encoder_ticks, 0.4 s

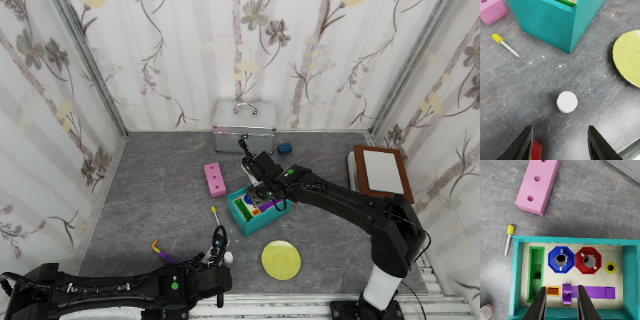R joints 46 103 83 -40 8 12, 328 1 145, 43 25 -87, 53 -85 2, 32. L joints -79 51 21 -29 -32 -42, 129 119 77, 61 -33 -72, -49 -87 -2, 55. Camera -127 59 881, 63 -1 -78, -1 -100 0
2571,3217,2998,1596,2141,2179,32,1144,2629,2282,1723,1683,1569,55

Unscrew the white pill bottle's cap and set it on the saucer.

2571,3217,2998,1597,2141,2179,32,1212,2765,2272,1911,1712,1632,55
